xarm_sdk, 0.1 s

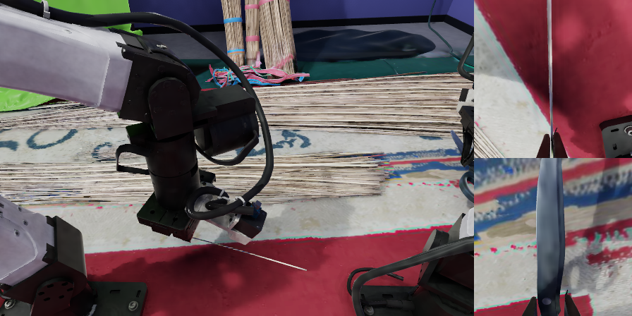R 233 -402 79, 1 0 -100, -14 -99 0, 20. L 84 94 64, -2 2 -100, -95 30 2, 2. Camera -164 6 432, 75 3 -66, 2 -100 -2
right.set_servo_cartesian([233.4, -402.2, 79.5, -179.7, -0.3, -7.9])
right.set_gripper_position(185)
left.set_servo_cartesian([84.3, 93.8, 64.3, 178.8, 0.8, -107.4])
left.set_gripper_position(15)

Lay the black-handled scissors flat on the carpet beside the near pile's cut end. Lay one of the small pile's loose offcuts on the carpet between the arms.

right.set_servo_cartesian([217.5, -421.8, 54.9, -179.4, 1.0, -14.5])
right.set_gripper_position(0)
left.set_servo_cartesian([72.2, 82.4, 46.5, 179.5, 0.4, -104.0])
left.set_gripper_position(0)
